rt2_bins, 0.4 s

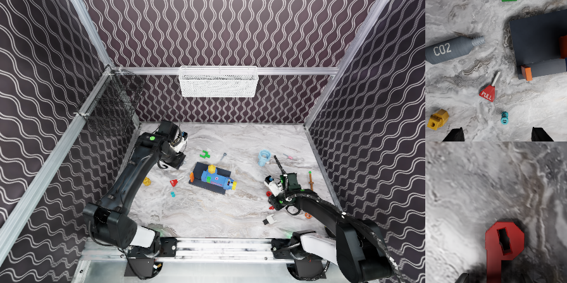R 214 -250 15, 30 17 -94, 51 -86 1, 37. L 307 215 227, 33 -8 -94, -44 -89 -8, 54. Camera -104 45 890, 62 1 -79, 1 -100 0

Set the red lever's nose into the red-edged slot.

0 128 128 128 128 128 128 255 128 128 128 128 128 128 107
